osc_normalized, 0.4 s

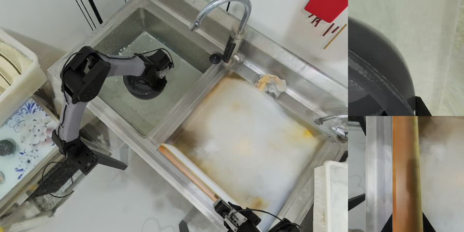R 225 -261 174, 20 54 -82, 98 -4 21, 25. L 451 270 12, 20 -7 -98, 4 -100 8, 23. Camera 165 -77 901, 24 21 -95, 66 -75 0

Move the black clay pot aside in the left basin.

[0.101, 0.027, 0.029, 0.015, 0.003, -0.119, 1.00, 0.284, 0.081, -0.023, 0.028, -0.058, -0.019, 1.00]
